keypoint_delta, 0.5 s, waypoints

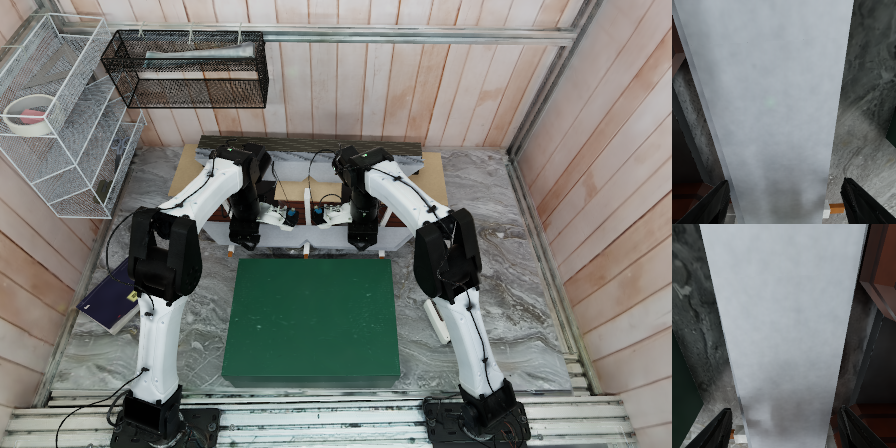R 72 829 535, 0 100 0, 3 0 100, 74. L -192 833 538, -1 100 -3, -5 -3 -100, 74. Camera 898, 1 83 56, 100 -1 0

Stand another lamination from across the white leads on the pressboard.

R500504501500501507500499497 L502500499501502510499498502
